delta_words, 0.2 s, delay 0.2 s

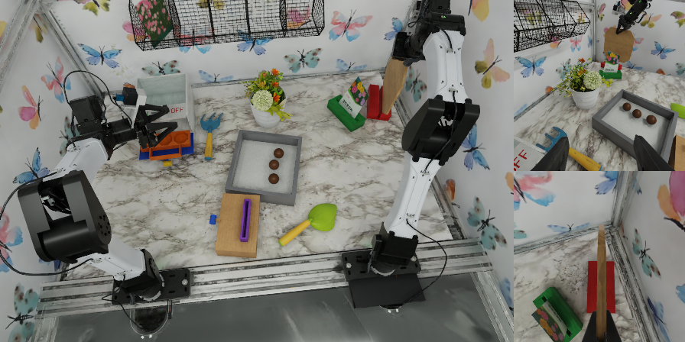R 420 607 754, 13 77 62, 98 0 -21, 6. L -249 605 519, 87 14 46, 47 -2 -88, 60. Camera 860, -2 86 51, 100 3 0

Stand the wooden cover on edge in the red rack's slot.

R right 3 down 12 away 7 tipnear 1 tipleft 1 close 6 L right 0 tipaway 0 open 1
